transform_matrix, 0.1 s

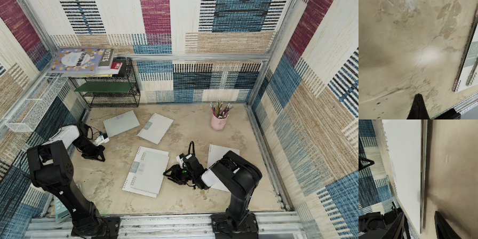R 218 -5 29, 17 83 -53, -14 -51 -85, 43. L 297 337 70, -11 -33 -94, -22 -91 35, 0. Camera -116 -61 905, 63 -1 -78, -2 -100 0
right matrix: 0.976 -0.141 0.167 0.218 -0.216 -0.508 0.834 -0.005 -0.033 -0.850 -0.526 0.029; gripper: 0.043
left matrix: 0.970 -0.219 -0.107 0.297 -0.243 -0.912 -0.330 0.337 -0.025 0.346 -0.938 0.070; gripper: 0.000

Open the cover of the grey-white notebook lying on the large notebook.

right matrix: 0.971 -0.132 0.201 0.226 -0.240 -0.501 0.832 0.004 -0.009 -0.855 -0.518 0.031
left matrix: 0.970 -0.220 -0.107 0.297 -0.244 -0.912 -0.330 0.337 -0.025 0.346 -0.938 0.070
